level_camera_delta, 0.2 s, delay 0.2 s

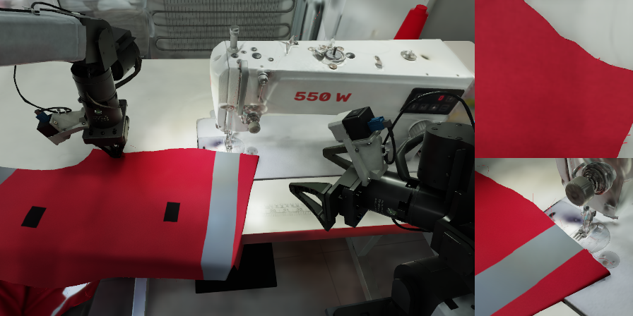R 141 389 311, -69 38 61, 66 1 75, 92. L -207 508 435, 0 100 -3, -14 3 99, 9. Camera 530, 5 76 65, 100 -6 0

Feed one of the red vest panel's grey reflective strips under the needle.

R500500500500500500500 L502497500501500500491
